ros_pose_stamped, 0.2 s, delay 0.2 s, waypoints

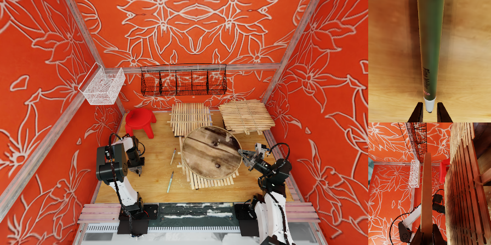R 222 -226 236, 68 74 1, 3 -1 -100, 9. L 216 342 19, -29 -6 -96, 18 -98 1, 17. Camera -159 35 909, 66 2 -75, 0 -100 -3
right_pose: {position: {x: 0.2221, y: -0.2258, z: 0.2360}, orientation: {x: -0.659, y: 0.246, z: -0.267, w: 0.658}}
right_gripper: {position: 0.0093}
left_pose: {position: {x: 0.2158, y: 0.3423, z: 0.0190}, orientation: {x: 0.985, y: 0.089, z: -0.149, w: 0.016}}
left_gripper: {position: 0.0173}

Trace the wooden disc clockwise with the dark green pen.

right_pose: {position: {x: 0.2229, y: -0.2269, z: 0.2308}, orientation: {x: -0.659, y: 0.253, z: -0.263, w: 0.658}}
right_gripper: {position: 0.0000}
left_pose: {position: {x: 0.2208, y: 0.3430, z: 0.0178}, orientation: {x: 0.986, y: 0.087, z: -0.139, w: 0.017}}
left_gripper: {position: 0.0397}
